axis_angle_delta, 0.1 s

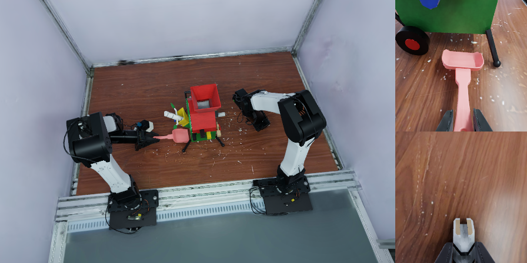R 284 -286 20, 8 -54 -84, -96 -26 7, 20. L 248 206 50, 9 -89 -44, -99 -11 1, 18. Camera -199 45 936, 46 -2 -89, -9 -100 -2

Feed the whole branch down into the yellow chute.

right gripper: 1.8
left position: -0.1 0.0 0.2; rotation: -0.73 0.64 0.21 0.4; gripper: 0.0
